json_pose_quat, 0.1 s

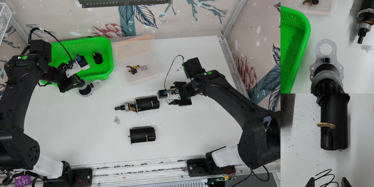R 284 -160 113, 11 49 -87, 98 9 18, 34. L 357 225 204, 23 -44 -87, -91 -40 -4, 26. Camera -43 -7 847, 45 -3 -89, -8 -100 -1
{"right": {"position": [0.284, -0.160, 0.113], "rotation": [0.123, -0.635, -0.728, -0.228], "gripper": 0.034}, "left": {"position": [0.357, 0.225, 0.204], "rotation": [0.124, 0.807, -0.532, 0.224], "gripper": 0.026}}

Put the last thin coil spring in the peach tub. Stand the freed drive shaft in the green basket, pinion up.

{"right": {"position": [0.323, -0.143, 0.118], "rotation": [0.072, -0.627, -0.743, -0.222], "gripper": 0.000}, "left": {"position": [0.378, 0.234, 0.265], "rotation": [0.104, 0.807, -0.495, 0.304], "gripper": 0.000}}
